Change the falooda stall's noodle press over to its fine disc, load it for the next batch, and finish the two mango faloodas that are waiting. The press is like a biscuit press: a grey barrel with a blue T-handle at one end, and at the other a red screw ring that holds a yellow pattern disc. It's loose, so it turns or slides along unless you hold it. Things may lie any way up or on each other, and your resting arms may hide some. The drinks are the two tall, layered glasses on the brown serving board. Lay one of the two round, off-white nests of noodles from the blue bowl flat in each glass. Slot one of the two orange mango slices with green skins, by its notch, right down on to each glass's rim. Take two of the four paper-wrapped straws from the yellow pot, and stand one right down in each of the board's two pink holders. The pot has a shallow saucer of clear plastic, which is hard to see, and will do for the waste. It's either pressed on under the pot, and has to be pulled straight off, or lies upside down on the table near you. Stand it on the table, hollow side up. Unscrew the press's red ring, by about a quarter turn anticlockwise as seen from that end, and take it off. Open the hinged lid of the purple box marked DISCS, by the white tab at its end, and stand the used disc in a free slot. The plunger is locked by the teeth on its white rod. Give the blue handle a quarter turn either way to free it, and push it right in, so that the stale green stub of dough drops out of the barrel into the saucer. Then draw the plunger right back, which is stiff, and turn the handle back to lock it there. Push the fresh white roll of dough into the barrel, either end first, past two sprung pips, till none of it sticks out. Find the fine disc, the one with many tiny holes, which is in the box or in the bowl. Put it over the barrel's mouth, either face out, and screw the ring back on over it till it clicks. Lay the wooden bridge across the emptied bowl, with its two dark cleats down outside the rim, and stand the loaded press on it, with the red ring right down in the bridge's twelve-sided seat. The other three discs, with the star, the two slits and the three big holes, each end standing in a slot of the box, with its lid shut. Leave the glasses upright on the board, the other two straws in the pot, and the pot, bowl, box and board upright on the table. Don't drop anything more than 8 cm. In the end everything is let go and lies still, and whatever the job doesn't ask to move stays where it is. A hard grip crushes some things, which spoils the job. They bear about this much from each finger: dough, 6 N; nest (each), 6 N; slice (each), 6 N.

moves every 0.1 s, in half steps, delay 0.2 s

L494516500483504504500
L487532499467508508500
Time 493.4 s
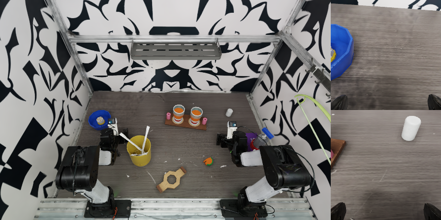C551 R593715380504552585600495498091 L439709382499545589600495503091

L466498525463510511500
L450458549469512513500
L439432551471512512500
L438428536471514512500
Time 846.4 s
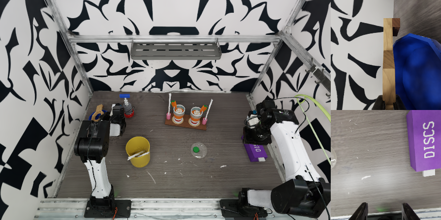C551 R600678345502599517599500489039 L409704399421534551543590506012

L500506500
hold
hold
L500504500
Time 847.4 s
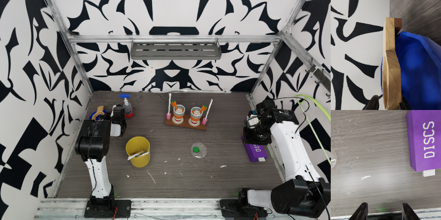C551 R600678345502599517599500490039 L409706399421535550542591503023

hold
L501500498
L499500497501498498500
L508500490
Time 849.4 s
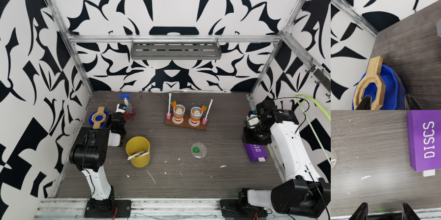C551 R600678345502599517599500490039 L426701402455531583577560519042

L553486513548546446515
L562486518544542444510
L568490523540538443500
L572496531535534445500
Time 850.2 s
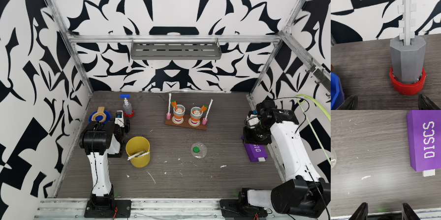C551 R600678345502599517599500490039 L440711406494516598599512504069

L522472515514510486500
L514474512512508492500
L513478510509508495500
L513482510506508496500
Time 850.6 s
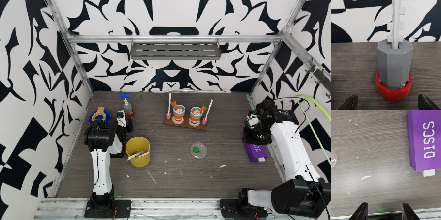C551 R600678345502599517599500490039 L443711408499512599600502501069

L511484509505506498500
L510486508505506498500
L507490505
L506494502
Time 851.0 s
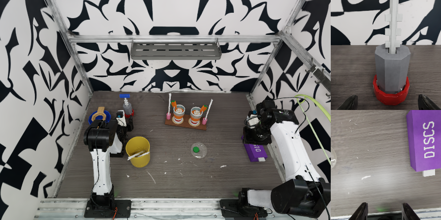C551 R600678345502599517599500490040 L444710409501510600600501499069

hold
hold
hold
hold
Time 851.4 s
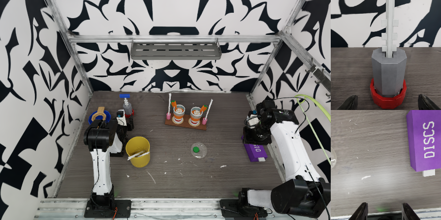C551 R600678345502599517599500490040 L445709409503508600600500497069

L497508518
L496518537496498500500
L497524551
L497534551491500501500
L497536544491500501500
L497536540491500501500
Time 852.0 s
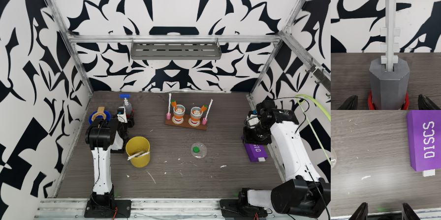C551 R600678345502599517599500490040 L445708416503505600600500497069

L495530533491498501500
L497524529493498501500
L495522517491498501500
L495524507491498501500
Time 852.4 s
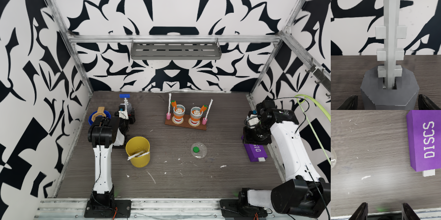C551 R600678345502599517599500490040 L445709423503505600600500497069

L494526500491498501500
L494524498491498501500
L494524498491498501500
L494522498491498501500
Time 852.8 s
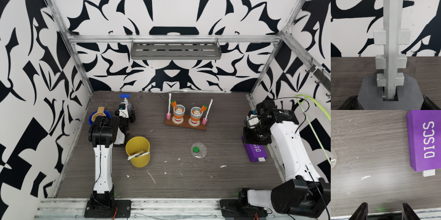C551 R600678345502599517599500490040 L446709424503505600600500497069

L494520498494498500500
L496514499
L496510499
hold
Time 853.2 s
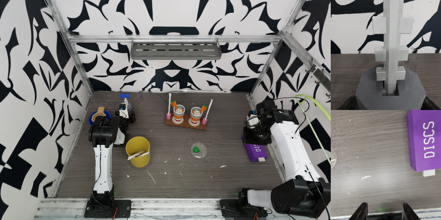C551 R600678345502599517599500490040 L446712424503507600600500497069

hold
hold
L500498500500500500460
L500498500500500500460
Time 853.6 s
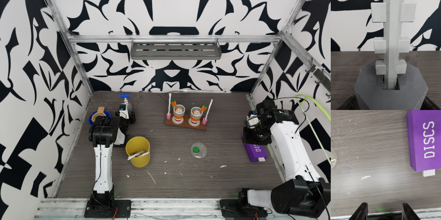C551 R600678345502599517599500490040 L445713424503508600600500497069

L500498500500500500460
L500498500500500500460
L500498500500500500460
L500498500500500500460
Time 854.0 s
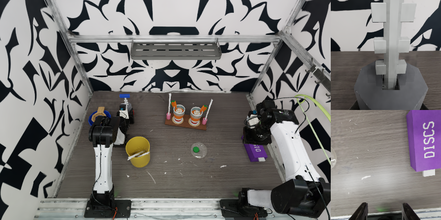C551 R600678345502599517599500490040 L445713424503508600600500497048

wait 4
L499484497496502500490
L499470493491502501490
L494444489493504501490
L489418485497506501490
L466392482504506500490
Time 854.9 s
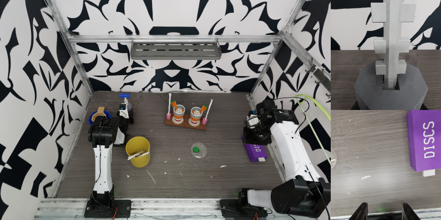C551 R600678345502599517599500490040 L445712424503512599600500497048

L446372478513504501490
L429364473517502500490
L423368471520502504490
L425388468518502503490
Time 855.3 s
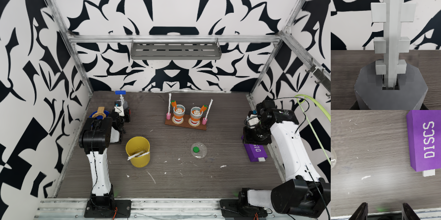C551 R600678345502599517599500490040 L439704420504518598600498497048

L426406464517500505490
L427428462515500506490
L426438459515498506490
L423438460518496509490
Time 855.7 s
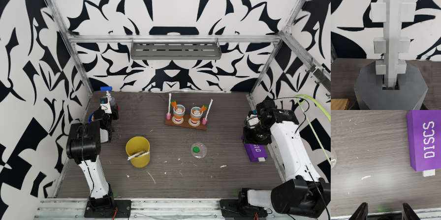C551 R600678345502599517599500490040 L424693415499515599600497501048

L421432460522494511490
L433438469523496512490
L444444473526496515490
L470462484524500514490
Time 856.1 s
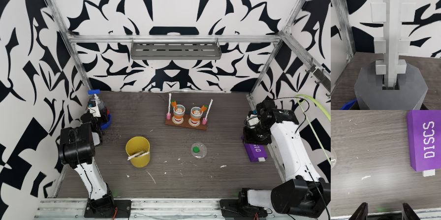C551 R600678345502599517599500490040 L410694409493517598600495508048

L490482494523504513490
L502500501516506513490
L504510500511506509490
L503488499513504510490
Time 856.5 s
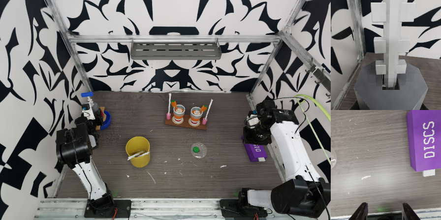C551 R600678345502599517599500490040 L404695406490514598599496510048

L500472500515504510490
L501472498515504510490
L500472500513504510490
L500472500513504510490
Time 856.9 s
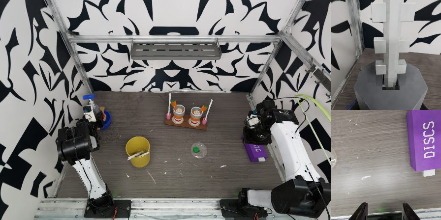C551 R600678345502599517599500490040 L404699406491515598599496510048

L501472498513502510490
L500472500511502509490
L500474500510502508490
L499478502509500506490
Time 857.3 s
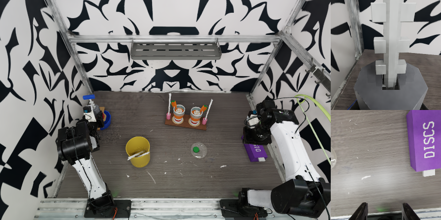C551 R600678345502599517599500490040 L404698406492513599600497509048

L497484501507500505490
L499490502
L499496502
hold
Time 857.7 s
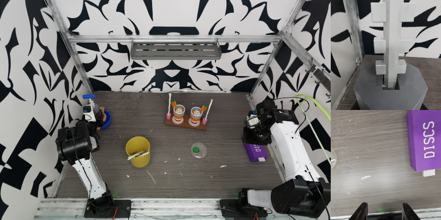C551 R600678345502599517599500490040 L404696406492509599600499508048

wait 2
L497506501
L497512501
L497516501
L497520501
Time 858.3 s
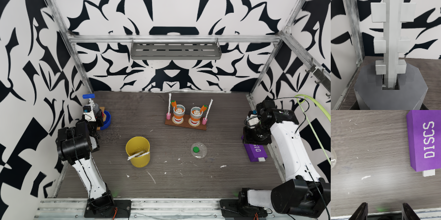C551 R600678345502599517599500490040 L404695406492508599600500508048

L497520501
L498518499
L498512499
L498506499
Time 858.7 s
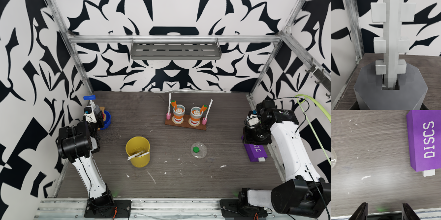C551 R600678345502599517599500490040 L404699406492509599600500508048

hold
hold
hold
L498504499
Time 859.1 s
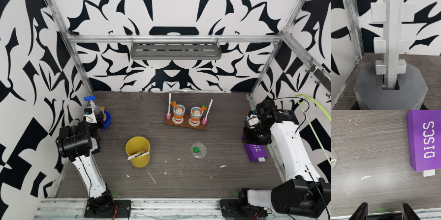C551 R600678345502599517599500490040 L404700406492508599600500508048

L498506499
L504512500498502499490
L508516501498506499490
L509516499496510499490
L509516499496514499490
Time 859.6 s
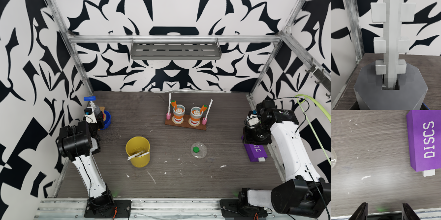C551 R600678345502599517599500490040 L404700406492507599600500508048

L509516499494516498490
L508516501494518498490
L509516504493518497490
L509518504493520497490
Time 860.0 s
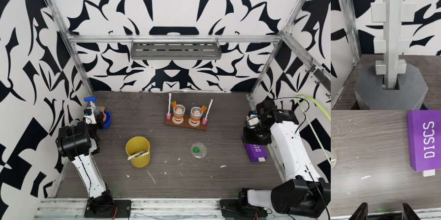C551 R600678345502599517599500490040 L405700405497506600600501503048

L509518504493520497490
L509518504493520497490
L509518504492520499490
L507518503490518498490
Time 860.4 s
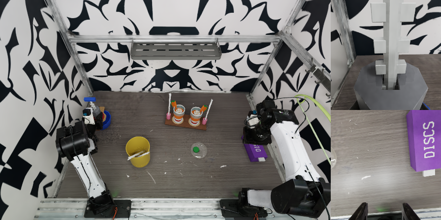C551 R600678345502599517599500490040 L405700405505505600600501495048

L507518503491520496490
L507518503491518496490
L505516504493516497490
L500516504493514497490
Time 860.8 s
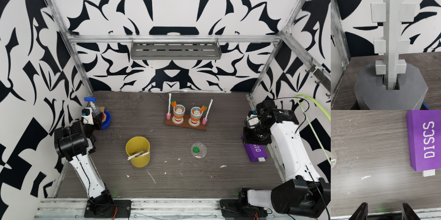C551 R600678345502599517599500490040 L405700405513506599599501487048

L500516504493510497490
L500516504493506497490
L500516504493504497490
L500516504493504497490
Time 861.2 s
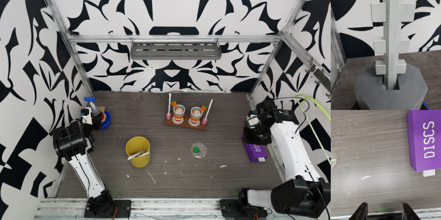C551 R600678345502599517599500490040 L405700405518505598598502482048

L500516504493502497490
L500516504493502497490
L499516502493500497490
L499516502493500497490
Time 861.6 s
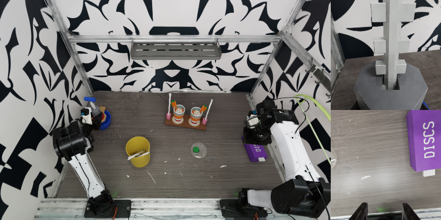C551 R600678345502599517599500490040 L405700406519505598598502481048

L500514500493500497490
L500514500493500495490
L501514498495500496490
L501514498494498498490
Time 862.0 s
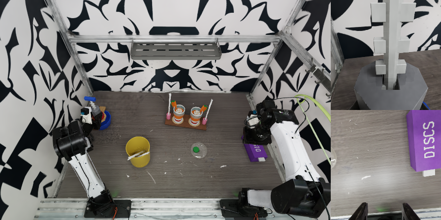C551 R600678345502599517599500490040 L405700406520506598598502480048

L501514498494498498490
L501512498494498498490
L501512496495500496490
L501512496494500498490
L501512496
L501512496
L501508498
L501506498495500496490
L500500500
L500496500
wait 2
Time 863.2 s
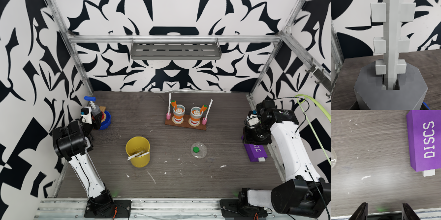C551 R600678345502599517599500490040 L405700406520507598598501480048

L500496500
L500496500
L500496500500500500524
L500496500502500501524
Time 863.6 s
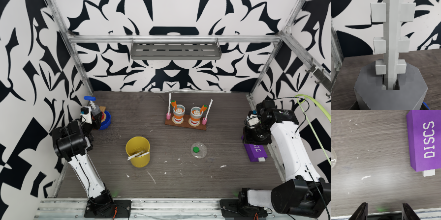C551 R600678345502599517599500490040 L405700406520508598598500480048

L500496500502500501522
L500484500507500503500
L500482500507500503500
L500482500507500503500
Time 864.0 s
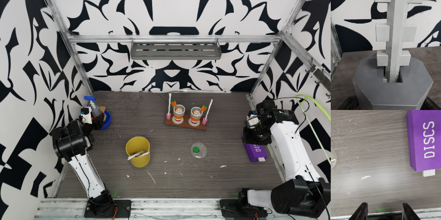C551 R600678345502599517599500490040 L405702406520511597598497480071

L500484500507500503500
L502484501507502503500
L504484501507502505500
L501480487505504504500
L500480474
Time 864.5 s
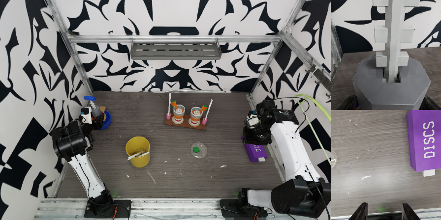C551 R600678345502599517599500490040 L405701406520510597598498480071

L496474457
L493464448505504504500
L492460445507504505500
L491460447507504505500
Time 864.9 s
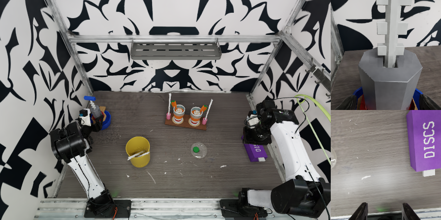C551 R600678345502599517599500490040 L404701401519511598598497481071

L494466457507504505500
L496470468506504507500
L503476482504504506500
L506480491504504506500
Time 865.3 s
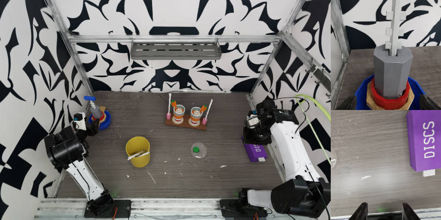C551 R600678345502599517599500490040 L401698393518510598598497482071

L506482496505504504500
L505486498503504503500
L505486498503504503500
L504486500503504503500
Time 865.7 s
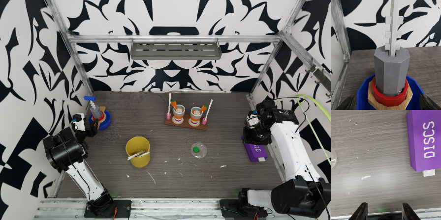C551 R600678345502599517599500490040 L401697392518510598598498482071

L503488499503504503500
L503492499
L500496500
hold
